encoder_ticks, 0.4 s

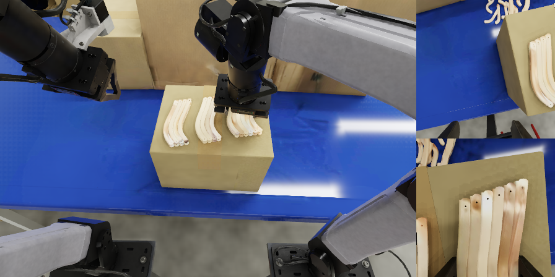R joints 39 89 83 -72 15 47, 271 -62 184, 32 -7 -95, -17 -99 1, 57. L joints -7 66 87 -85 4 7, 225 196 284, 42 -11 -90, -25 -97 0, 52. Camera -79 1 556, 59 2 -80, 2 -100 -1
2491,3056,2995,1233,2221,2580,57,1974,2798,3039,1081,2097,2132,52

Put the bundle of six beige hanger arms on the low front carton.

2488,3053,2989,1243,2223,2580,54,1974,2798,3039,1081,2097,2132,52
